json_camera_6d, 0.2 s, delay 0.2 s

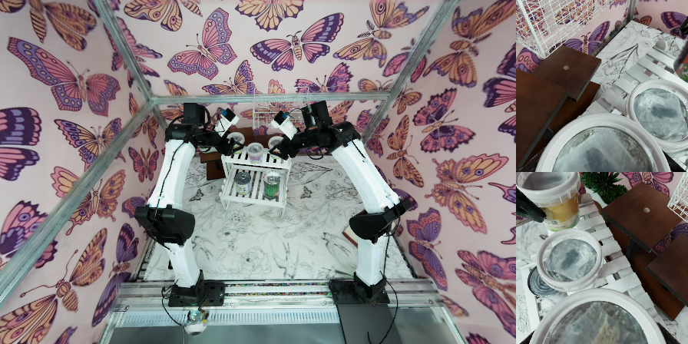R 72 -99 645, -68 6 73, 51 -67 53, 69. L -86 -122 671, 71 -4 70, 56 63 -54, 69. Camera 803, -1 -64 -77
{"right": {"position": [0.072, -0.099, 0.645], "rotation": [-0.523, -0.736, -0.430, 0.513, -0.674, 0.531], "gripper": 0.069}, "left": {"position": [-0.086, -0.122, 0.671], "rotation": [0.420, -0.775, -0.472, 0.560, 0.631, -0.538], "gripper": 0.069}}

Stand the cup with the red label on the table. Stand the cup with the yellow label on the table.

{"right": {"position": [0.072, -0.095, 0.652], "rotation": [-0.535, -0.744, -0.399, 0.513, -0.662, 0.547], "gripper": 0.055}, "left": {"position": [-0.087, -0.120, 0.673], "rotation": [0.424, -0.776, -0.467, 0.554, 0.630, -0.544], "gripper": 0.055}}
